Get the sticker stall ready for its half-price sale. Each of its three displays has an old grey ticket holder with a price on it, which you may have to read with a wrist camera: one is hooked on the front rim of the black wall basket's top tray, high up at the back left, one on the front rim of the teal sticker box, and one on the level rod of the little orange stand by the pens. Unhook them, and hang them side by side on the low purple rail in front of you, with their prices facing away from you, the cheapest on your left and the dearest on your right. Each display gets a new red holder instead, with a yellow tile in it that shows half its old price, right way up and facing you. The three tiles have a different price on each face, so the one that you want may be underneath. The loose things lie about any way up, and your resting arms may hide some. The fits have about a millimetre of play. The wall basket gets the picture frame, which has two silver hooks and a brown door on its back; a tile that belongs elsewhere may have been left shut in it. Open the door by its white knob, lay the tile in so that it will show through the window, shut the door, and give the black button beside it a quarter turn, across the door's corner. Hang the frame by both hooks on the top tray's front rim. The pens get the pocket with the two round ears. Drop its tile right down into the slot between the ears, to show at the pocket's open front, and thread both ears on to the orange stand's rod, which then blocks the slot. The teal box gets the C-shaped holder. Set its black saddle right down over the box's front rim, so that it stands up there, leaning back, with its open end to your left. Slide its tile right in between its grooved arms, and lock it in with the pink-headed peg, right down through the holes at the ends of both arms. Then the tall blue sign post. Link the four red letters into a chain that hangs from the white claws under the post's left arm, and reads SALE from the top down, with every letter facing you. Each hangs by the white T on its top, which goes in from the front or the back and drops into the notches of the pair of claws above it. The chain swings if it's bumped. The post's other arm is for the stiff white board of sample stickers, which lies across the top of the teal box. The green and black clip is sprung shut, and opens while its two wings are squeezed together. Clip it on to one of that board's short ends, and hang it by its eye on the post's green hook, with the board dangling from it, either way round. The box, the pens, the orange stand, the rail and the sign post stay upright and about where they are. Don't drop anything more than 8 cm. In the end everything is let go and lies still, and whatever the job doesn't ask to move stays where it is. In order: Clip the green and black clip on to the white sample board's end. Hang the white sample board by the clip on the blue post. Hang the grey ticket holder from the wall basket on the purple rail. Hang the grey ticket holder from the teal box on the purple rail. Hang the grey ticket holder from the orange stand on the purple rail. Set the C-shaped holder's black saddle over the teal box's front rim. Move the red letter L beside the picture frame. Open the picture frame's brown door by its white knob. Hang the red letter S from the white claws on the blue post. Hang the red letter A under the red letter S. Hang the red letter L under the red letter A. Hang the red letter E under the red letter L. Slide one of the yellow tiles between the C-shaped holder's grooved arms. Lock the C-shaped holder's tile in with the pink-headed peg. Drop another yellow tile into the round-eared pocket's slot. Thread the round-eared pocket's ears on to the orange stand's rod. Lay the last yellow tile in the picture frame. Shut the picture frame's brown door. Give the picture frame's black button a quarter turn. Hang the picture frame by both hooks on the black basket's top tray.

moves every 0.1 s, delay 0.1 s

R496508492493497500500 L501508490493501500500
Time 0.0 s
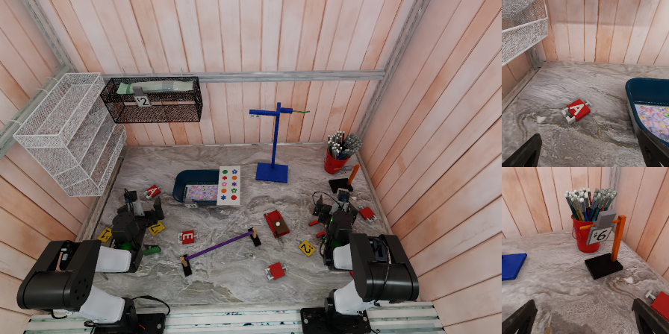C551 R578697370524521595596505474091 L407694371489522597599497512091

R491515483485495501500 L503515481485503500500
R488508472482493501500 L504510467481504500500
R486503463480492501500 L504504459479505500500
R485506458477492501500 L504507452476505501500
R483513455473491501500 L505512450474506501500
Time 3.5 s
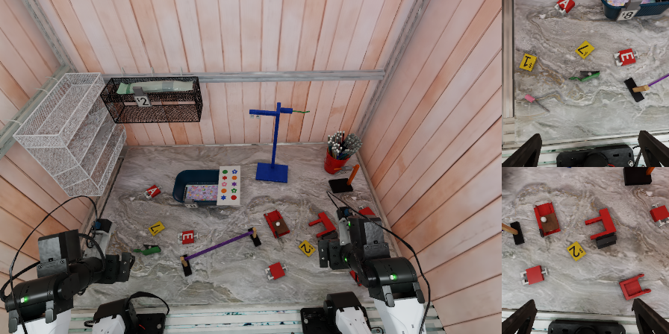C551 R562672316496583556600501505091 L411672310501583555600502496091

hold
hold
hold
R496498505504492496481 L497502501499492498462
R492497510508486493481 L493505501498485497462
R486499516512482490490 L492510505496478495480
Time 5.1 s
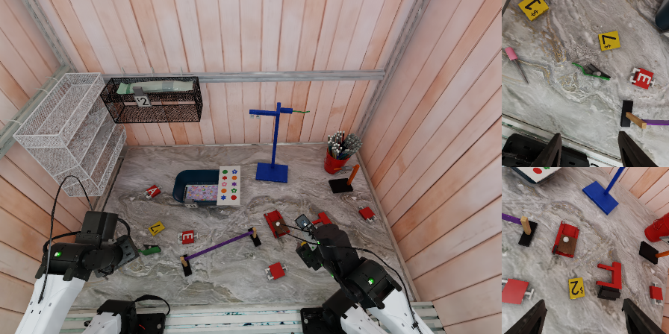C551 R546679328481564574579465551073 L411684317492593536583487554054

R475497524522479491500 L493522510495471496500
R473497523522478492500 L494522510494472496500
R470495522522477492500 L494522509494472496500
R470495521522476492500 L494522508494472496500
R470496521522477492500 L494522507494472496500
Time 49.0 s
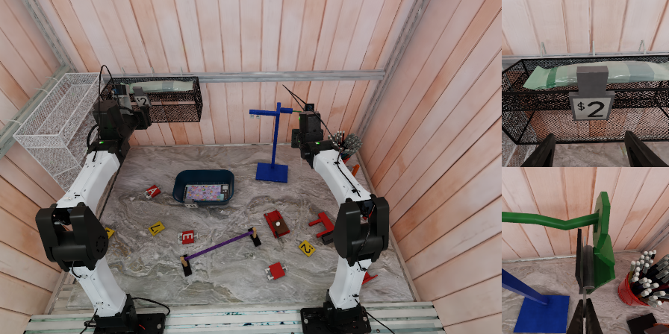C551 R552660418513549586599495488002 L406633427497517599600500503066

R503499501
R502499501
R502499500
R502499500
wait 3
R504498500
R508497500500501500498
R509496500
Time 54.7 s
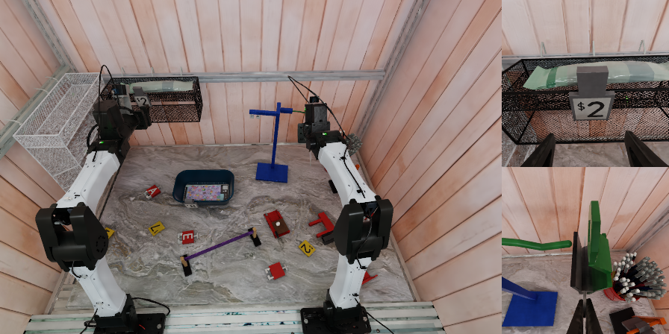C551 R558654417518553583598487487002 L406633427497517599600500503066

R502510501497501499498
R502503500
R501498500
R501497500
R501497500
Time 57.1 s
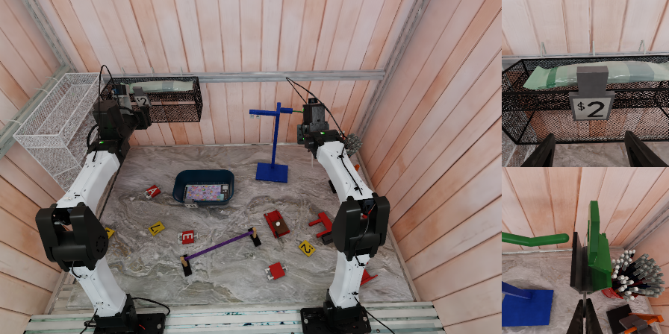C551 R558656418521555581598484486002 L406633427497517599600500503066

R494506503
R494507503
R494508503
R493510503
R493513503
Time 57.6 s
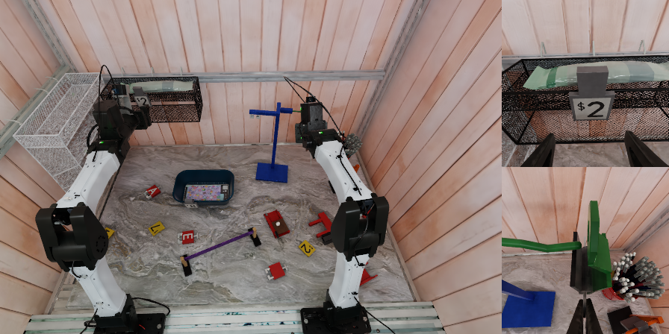C551 R556654418521554582598484486002 L406633427497517599600500503066

R492514503
R493514503
R492513503
R492513504
R490514504
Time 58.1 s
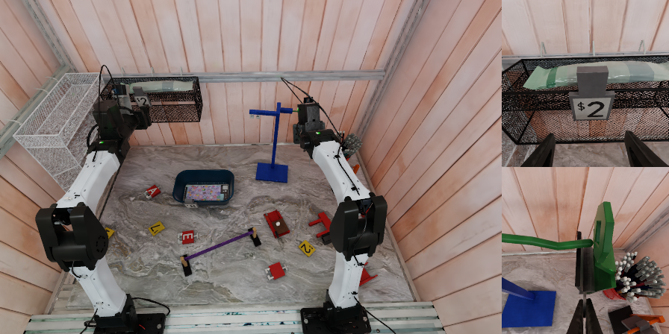C551 R555655418522553582597482485002 L406633427497517599600500503066

R489515504
R487515504
R487515504497499501498
R488515504497498501498
R488516503497498501498
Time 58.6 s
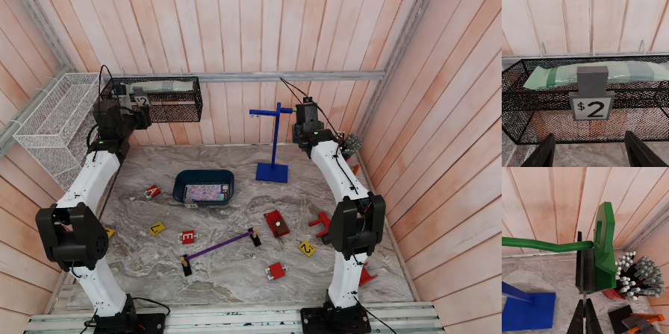C551 R555655418524553582597482483002 L406633427497517599600500503066

R488516503497497501498
R488516503497497501498
R489517502496498500498
R491517502496498500498
R492516501496498500498
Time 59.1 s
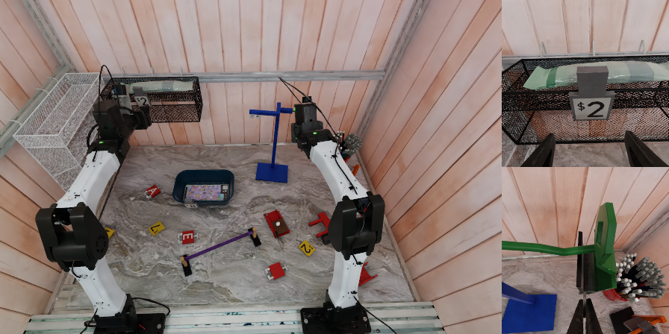C551 R554654419524552582597483483002 L406633427497517599600500503066

R494516499495498500498
R496515497495498500498
R497514497494498500498
R497514496495498500498
R497513496495498500498
R497513496495498500498
R497513496495498500498
R500513495494498500498
R503514494493498500498
R505513493493497500498
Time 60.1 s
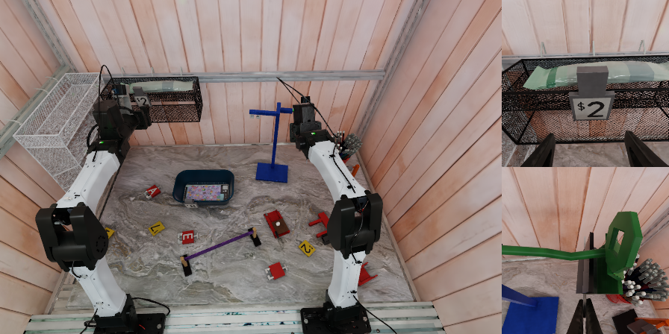C551 R553655420523551583597484483002 L406633427497517599600500503066

R508512493493497500498
R511509493494498499498
R516503495497500498498
R522490499502503498498
R525473503509505499498
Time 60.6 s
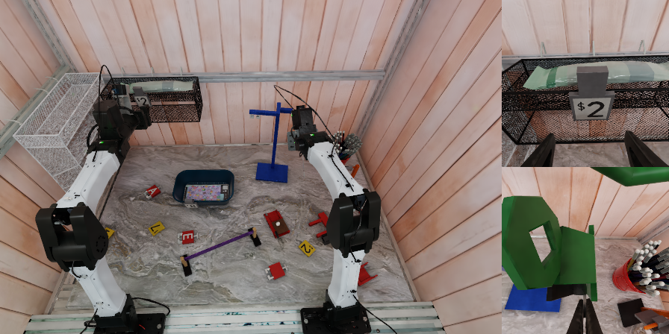C551 R550666416516564575598483494002 L406633427497517599600500503066

R527464505512506499498
R530463506513507499498
R527460506513507499498
R524458507514507499498
R521457507514506498498
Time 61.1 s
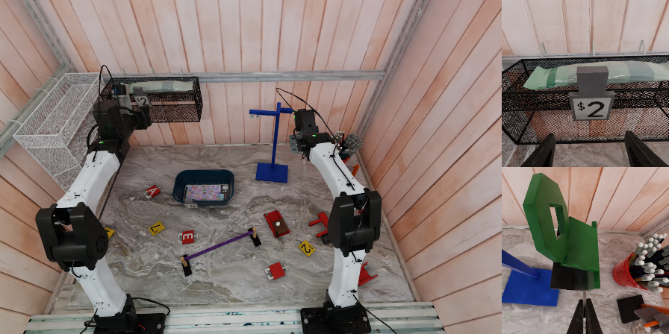C551 R552669415515566573598483495002 L406633427497517599600500503066

R521457507514506498498
R521457506514507498498
R521457506514507499498
R520458506514507499498
R515459506514505499498
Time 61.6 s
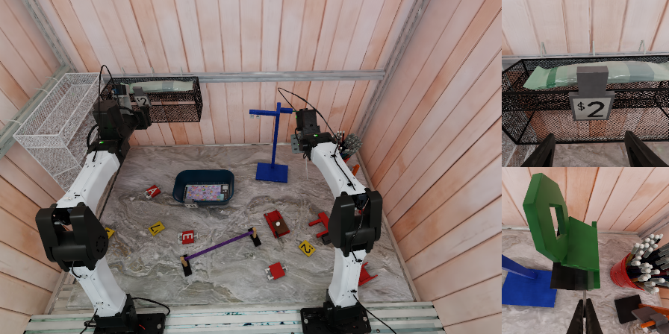C551 R555667416518565574598482493002 L406633427497517599600500503066

R508465504512503500498
R502477503508501500498
R497484505506500501498
R495487505505499501498
R494488505505499501498
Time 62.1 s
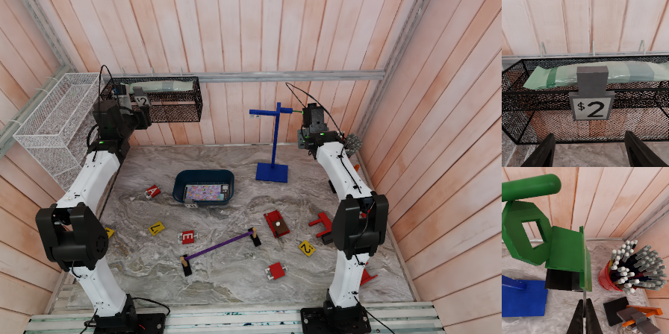C551 R560661416522560577597481487002 L406633427497517599600500503066

R494488505505498501498
R495489504504498501498
R495491503503499501498
R495494501
R496495501
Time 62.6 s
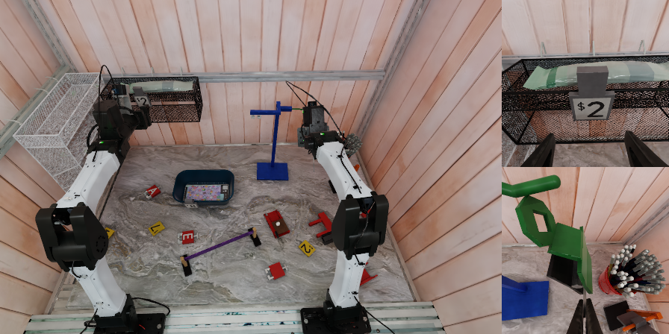C551 R559659417522558579597481487002 L406633427497517599600500503066

R497498500
hold
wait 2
R499499502501498501498
R498498505501496501498
R499497506501496501498
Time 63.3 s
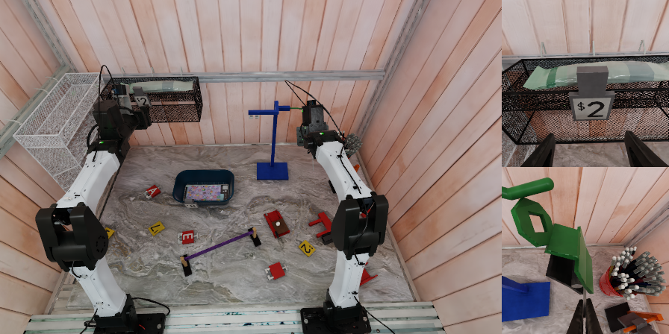C551 R558658418521557579598482487002 L406633427497517599600500503066

R500497507501496500498
R502499508501496500498
R504503508500497500498
R504506508499497500498
R504508509499496500498
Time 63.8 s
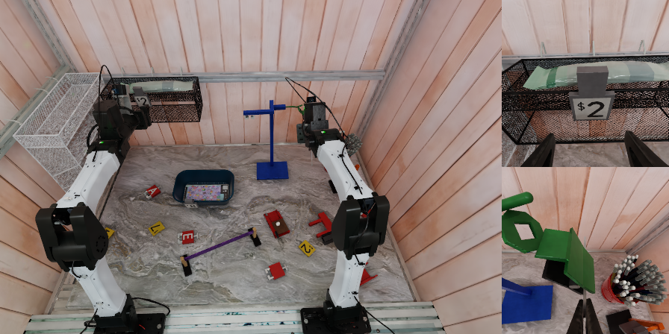C551 R558655419517554582598483491002 L406633427497517599600500503066

R502510510498496500498
R502513510497496500498
R501515510497496500498
R501521511495495500498
R501527511494496500498
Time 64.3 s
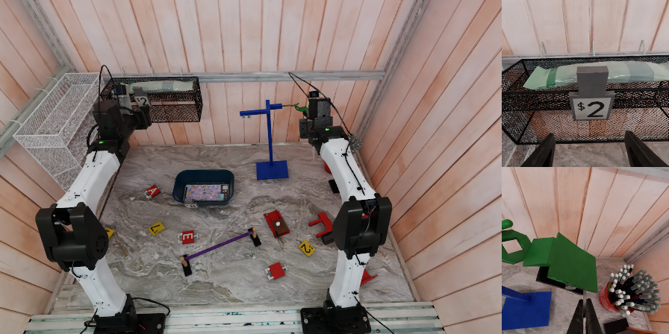C551 R559650421515550585598483493002 L406633427497517599600500503066

R503529511493497500498
R503529509493498501498
R503530508493499501498
R503529507493499501498
R502529507493499501498
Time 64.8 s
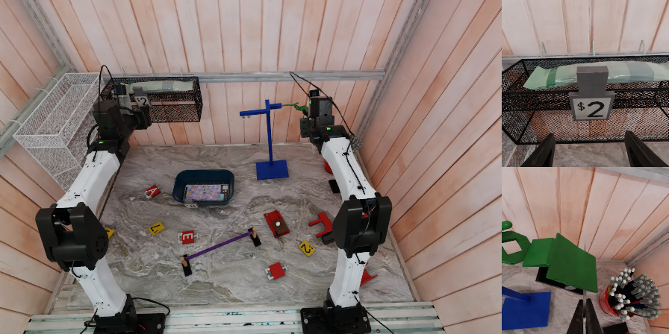C551 R559649422513550586598482495002 L406633427497517599600500503066

R502529507493499501498
R502529507493499501498
R501528505493500501498
R499525502494499500498
R500518499495500500498
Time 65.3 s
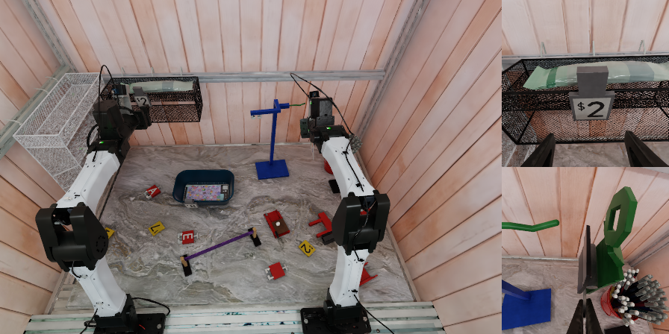C551 R559652424511551585599484497002 L406633427497517599600500503066

R502516497495501499498
R503516496494502498498
R503516496494502498498
R503515496495502498498
R503511496496502499498
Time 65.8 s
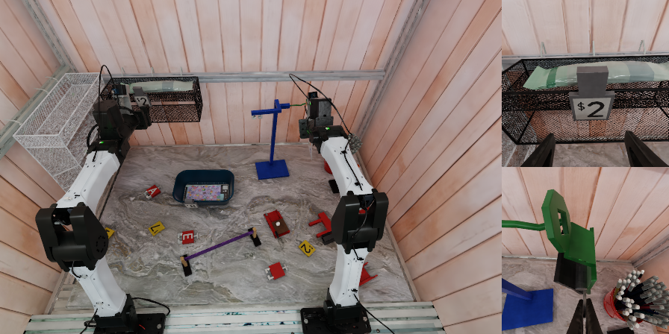C551 R558654425510553584599485498002 L406633427497517599600500503066

R504507496497502499498
R503505497
R502504498
R501502499
hold
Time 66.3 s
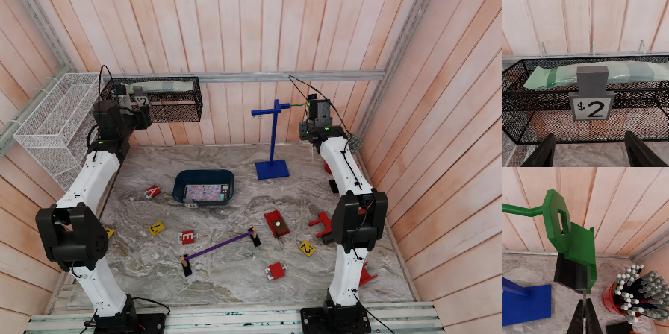C551 R559656424512555583599483497002 L406633427497517599600500503066

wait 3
R499500501500498500498
R498500503500497500498
R498500504501496500498
R498500505501496500498
R498499505501495500498
R498498506501495500498
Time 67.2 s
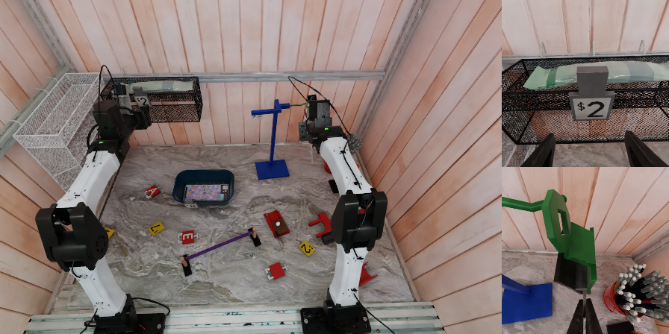C551 R558657424510556582599484498002 L406633427497517599600500503066

R498497507502495500498
R497495507502495499498
R499492508503495499498
R500490508503496500498
R500488508504496500498
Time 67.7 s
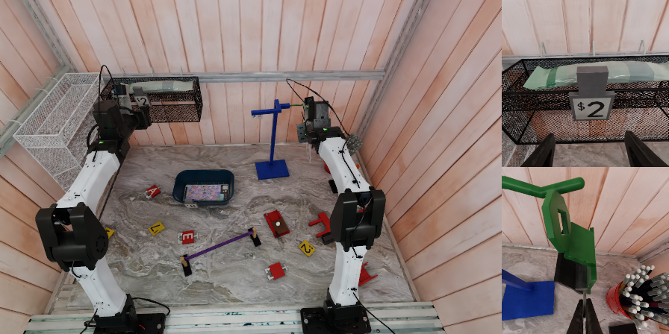C551 R557660425507558581599483503002 L406633427497517599600500503066

R501486508504496500498
R501487508504496500498
R501487509504496500498
R500487508504496500498
R500486508504495500498
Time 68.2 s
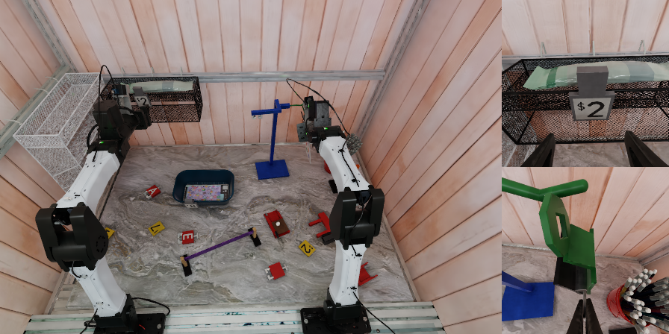C551 R557660426506558581598483505002 L406633427497517599600500503066

R500486508504495500498
R501486508504495500498
R501486508504496500498
R500486508504496500498
R500486508504496500498
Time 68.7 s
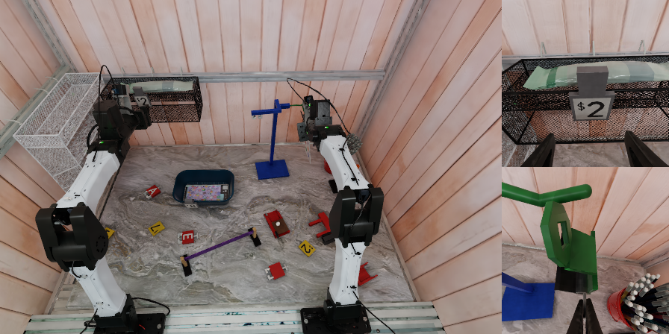C551 R557661428503558582598483508002 L406633427497517599600500503066

R500486507504495500498
R500486507505496500498
R501486507505496500498
R499487507504497500498
R497487506504497500498
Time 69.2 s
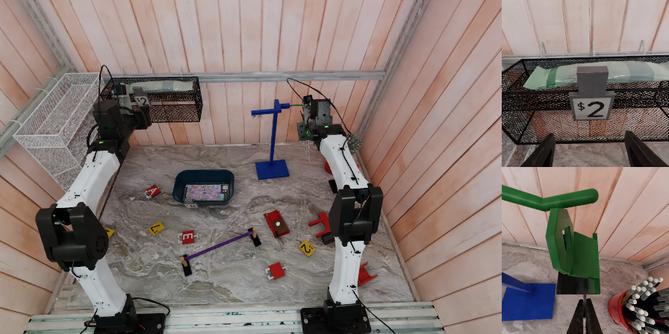C551 R556661428501558581598484511002 L406633427497517599600500503066

R496487506505498500498
R495487504504498500498
R496487504504498500498
R495488504504498500498
R493488503504498500498
R492489503504498500498
R491490503504498500498
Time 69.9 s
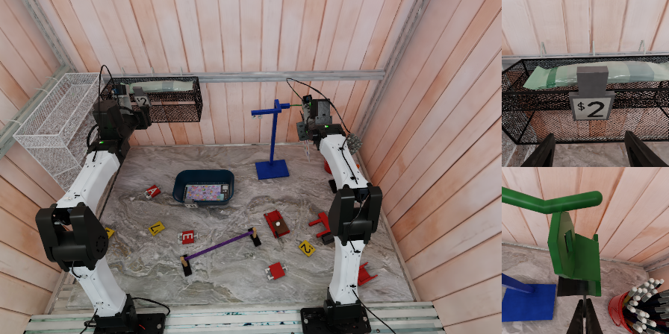C551 R556661429501558581598484511002 L406633427497517599600500503066

R490490503504498500498
R491491503505499500498
R491492503505499500498
R492492503504499500498
R493489502504500501498
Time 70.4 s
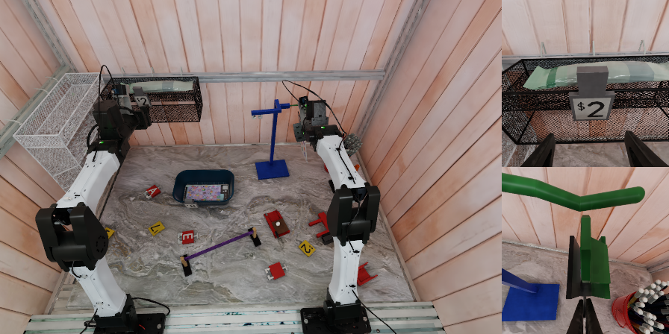C551 R553662429500558581598483512002 L406633427497517599600500503066

R496487503505500501498
R498487503505500501498
R499487503505500500498
R499488502504500500498
R499488502504500500498
